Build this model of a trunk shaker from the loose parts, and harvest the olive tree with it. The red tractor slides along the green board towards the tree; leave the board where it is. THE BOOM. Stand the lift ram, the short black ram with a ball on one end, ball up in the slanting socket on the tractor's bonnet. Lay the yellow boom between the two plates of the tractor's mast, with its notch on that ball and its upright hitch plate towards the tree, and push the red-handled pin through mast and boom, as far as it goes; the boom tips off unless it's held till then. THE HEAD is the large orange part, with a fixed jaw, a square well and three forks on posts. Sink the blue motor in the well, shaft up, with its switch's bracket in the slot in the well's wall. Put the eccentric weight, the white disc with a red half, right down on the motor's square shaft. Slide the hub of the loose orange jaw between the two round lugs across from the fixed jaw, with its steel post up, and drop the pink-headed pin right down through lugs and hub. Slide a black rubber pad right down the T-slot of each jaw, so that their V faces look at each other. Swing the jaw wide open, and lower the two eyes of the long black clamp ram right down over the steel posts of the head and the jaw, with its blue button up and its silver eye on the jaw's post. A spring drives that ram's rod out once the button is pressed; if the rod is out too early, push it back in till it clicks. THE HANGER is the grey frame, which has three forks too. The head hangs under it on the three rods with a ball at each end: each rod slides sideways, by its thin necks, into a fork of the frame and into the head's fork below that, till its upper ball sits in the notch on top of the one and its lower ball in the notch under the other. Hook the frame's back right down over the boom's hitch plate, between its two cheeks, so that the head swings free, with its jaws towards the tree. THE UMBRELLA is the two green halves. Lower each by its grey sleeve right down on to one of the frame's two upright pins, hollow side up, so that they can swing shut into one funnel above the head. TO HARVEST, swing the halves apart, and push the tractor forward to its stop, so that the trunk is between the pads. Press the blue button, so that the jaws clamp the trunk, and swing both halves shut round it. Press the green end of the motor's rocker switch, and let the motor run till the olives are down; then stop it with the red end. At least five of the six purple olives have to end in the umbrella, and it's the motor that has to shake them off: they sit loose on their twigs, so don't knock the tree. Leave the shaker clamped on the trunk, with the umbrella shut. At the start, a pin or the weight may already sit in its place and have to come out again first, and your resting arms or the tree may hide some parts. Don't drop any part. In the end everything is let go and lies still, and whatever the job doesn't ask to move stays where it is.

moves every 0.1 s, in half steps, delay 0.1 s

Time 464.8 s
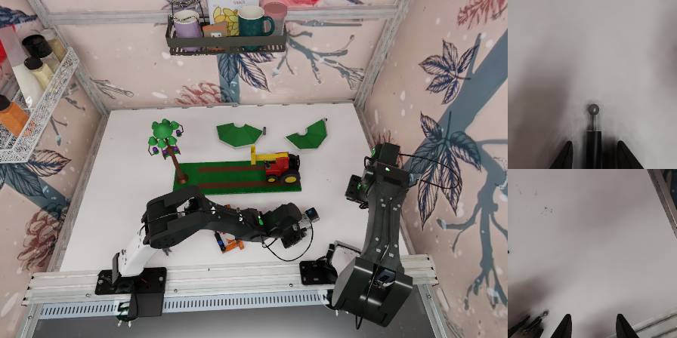C557 R580688349512594531592501461037 L541722334567570525536499407029

L498500500500500500485
L498500500500500500495
L500500500500500500495
L500500500500500500495
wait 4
L496472500502502502490
L494444500
L474396499517512515490
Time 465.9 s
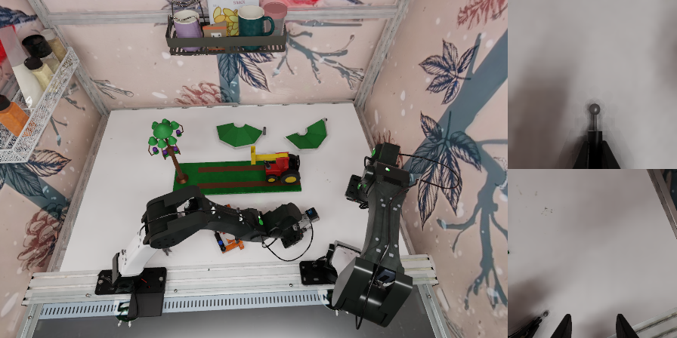C557 R580688349512594531592501461037 L541722334565572525536499407011

L456348498531520523490
L438322501551534532490
L420326500562544543490
L398372499566550557490
L384416499567552569490
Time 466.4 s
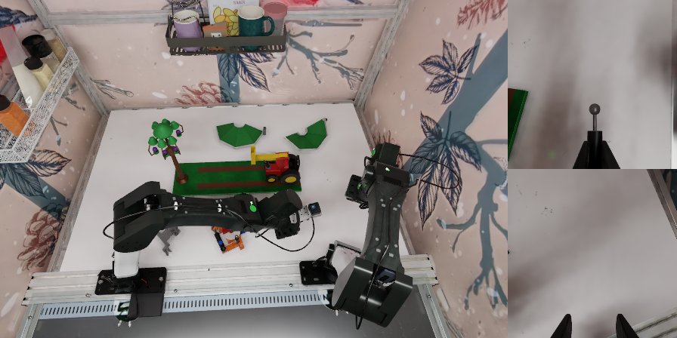C557 R580688349512594531592501461037 L532694333559575531516527405011

L376446500565554575490
L376450502563556575490
L380448503561558573490
L382446505559560571490
L382454503557562571490
